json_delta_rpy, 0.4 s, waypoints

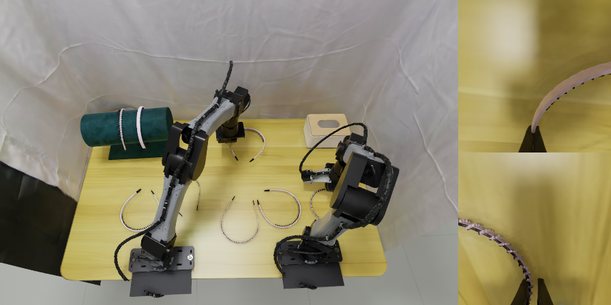R 216 -345 13, 0 0 -100, 99 -16 0, 10. L 398 0 44, 1 -1 -100, 7 -100 1, 2. Camera -161 26 925, 51 -2 -86, -5 -100 0

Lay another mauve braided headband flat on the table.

{"right": {"position": {"x": -4.1, "y": 1.2, "z": 7.4}, "rotation": {"roll": 0.0, "pitch": 0.9, "yaw": 0.0}, "grip": 0.00}, "left": {"position": {"x": 3.1, "y": -13.0, "z": -24.0}, "rotation": {"roll": 0.8, "pitch": 1.0, "yaw": 0.6}, "grip": 0.00}}
